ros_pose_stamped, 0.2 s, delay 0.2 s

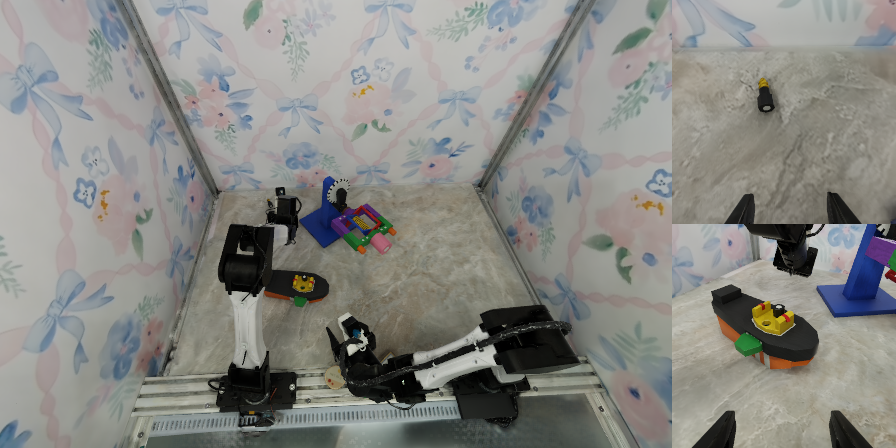R 118 88 128, 85 46 -26, 48 -88 0, 55. L 560 286 59, 78 27 -56, 23 -96 -14, 42. Camera -123 113 859, 62 -3 -78, -5 -100 1
right_pose: {position: {x: 0.1182, y: 0.0877, z: 0.1276}, orientation: {x: -0.767, y: -0.198, z: -0.592, w: 0.150}}
right_gripper: {position: 0.0554}
left_pose: {position: {x: 0.5602, y: 0.2862, z: 0.0593}, orientation: {x: -0.882, y: -0.070, z: -0.452, w: 0.117}}
left_gripper: {position: 0.0423}

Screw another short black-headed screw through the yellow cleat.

right_pose: {position: {x: 0.1184, y: 0.0877, z: 0.1275}, orientation: {x: -0.767, y: -0.198, z: -0.592, w: 0.150}}
right_gripper: {position: 0.0563}
left_pose: {position: {x: 0.5827, y: 0.3027, z: 0.0635}, orientation: {x: -0.842, y: -0.144, z: -0.508, w: 0.113}}
left_gripper: {position: 0.0431}
